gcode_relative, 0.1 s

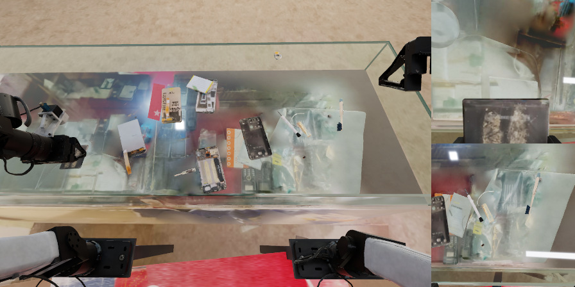R 272 -340 311, 48 0 -88, -1 -100 -1, 95. L 255 400 49, 25 -3 -97, 4 -100 4, 60. Camera 31 -18 559, 45 2 -89, 0 -100 -2

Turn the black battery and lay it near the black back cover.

T2 G91 G1 X0.7 Y0.2 Z0.5 A0.0 B-0.2 C0.0 S57.5
